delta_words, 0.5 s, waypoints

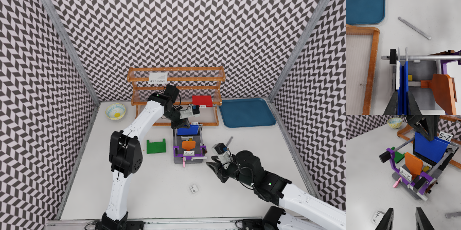R 145 711 329, -63 51 59, 70 6 71, 32. L 56 715 521, 62 79 4, 3 3 -100, 14. Camera 875, -2 77 64, 100 2 0

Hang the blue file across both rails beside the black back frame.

R right 0 open 1 L down 7 away 3 cw 1 close 14
